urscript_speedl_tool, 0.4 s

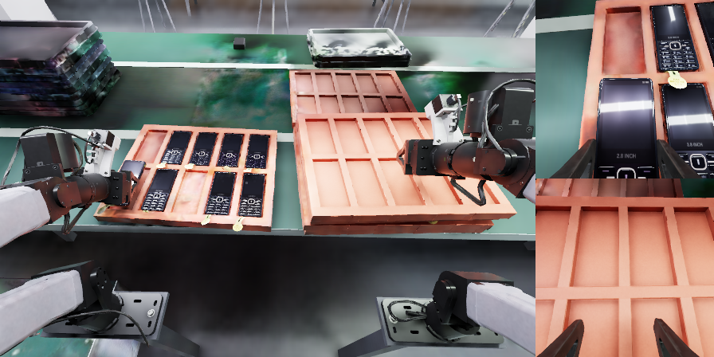R 323 403 384, -1 70 71, 100 0 2, 66. L -338 480 373, 3 70 71, 100 4 -8, 54. Camera 544, 0 78 62, 100 0 0

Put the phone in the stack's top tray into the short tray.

speedl(in_tool([0.000, 0.000, 0.000, 0.00, 0.00, 0.00]), a=5) # right
rq_move(69) # right
speedl(in_tool([-0.002, 0.002, 0.000, 0.00, -0.01, -0.01]), a=5) # left
rq_move(217) # left
